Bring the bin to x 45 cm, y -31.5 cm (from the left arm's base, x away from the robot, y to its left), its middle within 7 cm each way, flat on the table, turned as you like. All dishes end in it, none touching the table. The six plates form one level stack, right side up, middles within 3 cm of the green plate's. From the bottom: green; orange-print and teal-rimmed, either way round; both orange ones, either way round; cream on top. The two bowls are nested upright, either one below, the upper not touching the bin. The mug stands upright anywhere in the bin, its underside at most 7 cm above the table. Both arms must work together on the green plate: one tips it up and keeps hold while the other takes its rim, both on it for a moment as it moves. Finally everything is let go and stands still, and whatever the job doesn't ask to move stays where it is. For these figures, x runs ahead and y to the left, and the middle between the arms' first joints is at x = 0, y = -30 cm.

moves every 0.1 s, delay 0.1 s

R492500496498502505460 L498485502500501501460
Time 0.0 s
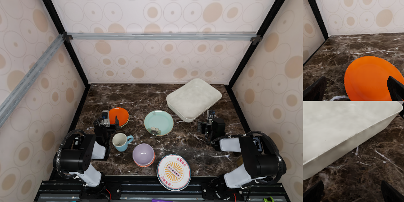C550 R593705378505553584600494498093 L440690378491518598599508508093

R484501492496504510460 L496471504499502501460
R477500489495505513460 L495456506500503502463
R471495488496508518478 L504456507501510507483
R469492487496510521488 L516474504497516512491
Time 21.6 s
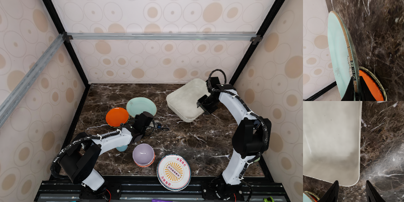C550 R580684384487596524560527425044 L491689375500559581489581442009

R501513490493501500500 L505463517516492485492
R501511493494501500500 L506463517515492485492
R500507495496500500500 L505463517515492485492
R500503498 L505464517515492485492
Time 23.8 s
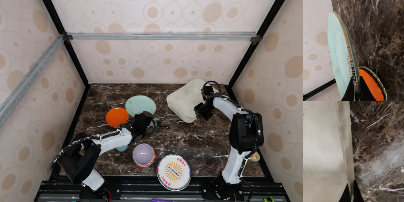C550 R579702383487598517558522421005 L491686376498555584496584445009

R497499494500491499496 L507476511509498492492
R497498487500483499496 L507480509508499493492
R497498482500475499496 L506481509508499493492
R497498477500470499496 L506482508507499493492
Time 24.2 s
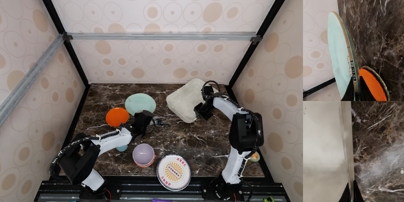C550 R579702383486598517562522425005 L491684377498552585498585448009

R497498476499468499496 L507482508507500493492
R497498476499468499496 L507483508507500493492
R497498479499467499496 L507483508507500494492
R496498480499467499496 L507483508507500494492
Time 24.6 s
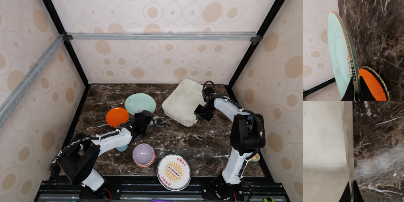C550 R578702379483598513580522444005 L491684377498552585499585448009

R495497483499467499496 L507483508507500494492
R494497486499467499496 L506483508507500494492
R491497490499467499496 L507483508507500494492
R489497494500467499496 L506483507507500494492
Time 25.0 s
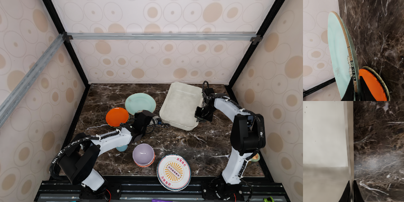C550 R578702376481598508592521468005 L491684377498552586499586448009

R485497497500466500496 L506485506506500495492
R483497498500466500496 L505486506506500495492
R480497501500466500496 L505486506505500495492
R479497502500466500496 L504486506505500495492
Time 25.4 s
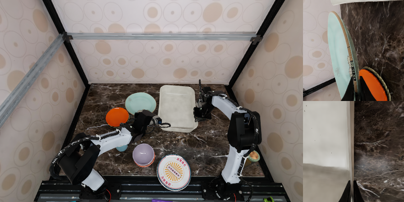C550 R575702376480598502598520491005 L491683378499551586500586449009

R477497503500466500496 L505487506505500495492
R475497504500466500496 L505486506505500495492
R473497506500467500496 L505487506505500495492
R471497507500467501496 L505487506505500495492
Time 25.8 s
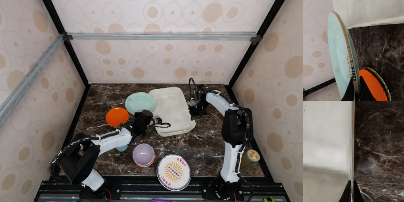C550 R569702379481598495595520523005 L491683378499551586500586449009

R479497503500476501496 L505487506505500495492
R488497499500484501496 L505487506505500495492
R498498495500493501536 L505487506505500495492
R502499496500499501536 L505488505505500496492
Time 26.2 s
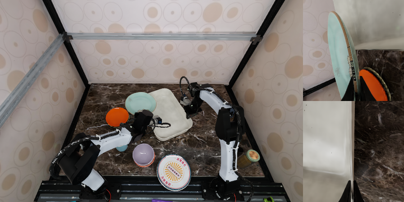C550 R563702381482598492589520542010 L492683378499550586501586450009

R502499496500500501524 L504489504504500496492
R502499495 L502492503503500498492
R504481492498500500500 L502495502
R508464488495500500500 L501497501
